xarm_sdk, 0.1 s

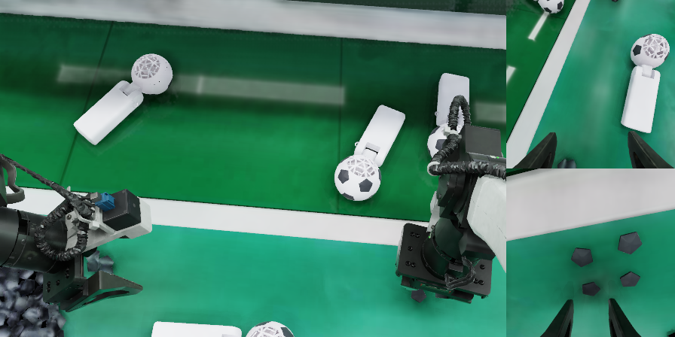R 239 -198 31, -2 1 -100, -18 -98 0, 33. L 209 163 102, 18 -69 -70, -96 -27 1, 67. Camera -20 -5 709, 52 5 -85, 10 -100 0
right.set_servo_cartesian([238.6, -197.9, 31.1, -179.8, 1.1, -10.3])
right.set_gripper_position(297)
left.set_servo_cartesian([209.2, 162.7, 102.4, 179.0, -45.2, -73.6])
left.set_gripper_position(604)

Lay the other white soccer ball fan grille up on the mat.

right.set_servo_cartesian([238.9, -198.0, 31.1, -179.8, 1.1, -10.3])
right.set_gripper_position(300)
left.set_servo_cartesian([270.6, 205.9, 104.7, 179.3, -44.3, -63.8])
left.set_gripper_position(614)
